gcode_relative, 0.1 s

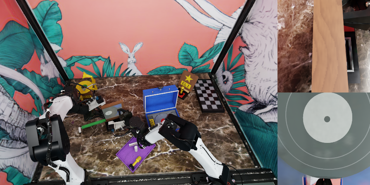R 386 148 88, 85 53 -5, 4 3 100, 0. L 358 257 110, 20 -62 -75, -95 -30 -1, 30. Camera -86 54 827, 63 -3 -78, -6 -100 -1

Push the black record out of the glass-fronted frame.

T1 G91 G1 X-0.7 Y-0.3 Z-1.8 A-0.2 B0.3 C0.4 S0.0
T2 G91 G1 X0.0 Y0.0 Z0.0 A0.0 B0.0 C0.0 S29.5
